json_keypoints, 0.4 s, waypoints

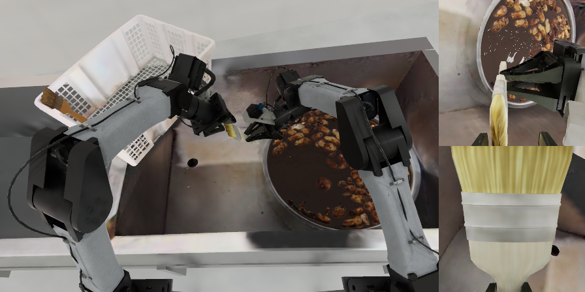R 423 -8 4, -23 85 -48, 96 28 4, 19. L 410 47 98, 19 -54 -82, 20 -80 57, 39. Camera 1 -2 693, 49 10 -86, 0 -99 -12
{"right": {"points": [450.4, -109.7, 60.7, 404.2, -13.3, 2.7, 441.8, -2.2, 4.4]}, "left": {"points": [386.6, 111.4, 197.1, 415.8, 23.6, 115.2, 404.1, 70.6, 81.8]}}

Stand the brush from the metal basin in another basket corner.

{"right": {"points": [450.1, -109.8, 60.7, 413.1, -10.7, 3.1, 432.3, -5.0, 3.9]}, "left": {"points": [390.4, 103.0, 174.2, 417.3, 18.1, 88.7, 404.1, 65.3, 57.4]}}
